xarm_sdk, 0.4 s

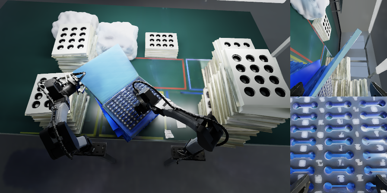R 261 1 298, 40 43 -81, 74 -68 0, 93. L 362 342 407, 83 -54 -16, 9 -17 98, 93. Camera -139 -22 1142, 48 0 -88, 4 -100 2
right.set_servo_cartesian([261.3, 1.0, 298.3, 180.0, -36.1, 47.5])
right.set_gripper_position(850)
left.set_servo_cartesian([361.8, 341.6, 406.6, 99.5, -5.2, 55.9])
left.set_gripper_position(850)

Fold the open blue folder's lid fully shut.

right.set_servo_cartesian([250.7, -11.3, 283.9, 179.3, -31.3, 48.5])
left.set_servo_cartesian([353.5, 342.1, 480.8, 94.3, -1.2, 48.3])
